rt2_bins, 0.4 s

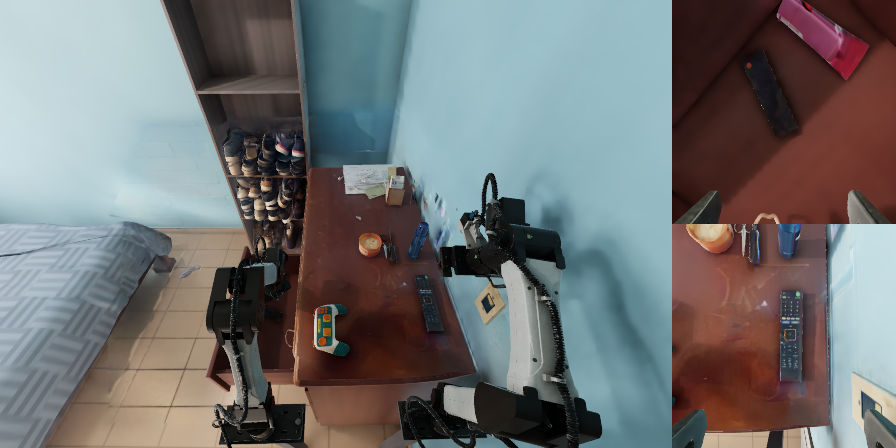R 270 -274 305, 45 1 -89, -3 -100 -2, 94. L 382 274 -24, 23 23 -95, 67 -74 -1, 75. Camera -96 43 839, 70 -1 -72, -2 -100 0

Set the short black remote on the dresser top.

0 128 128 128 128 128 128 0 131 137 93 131 121 163 52
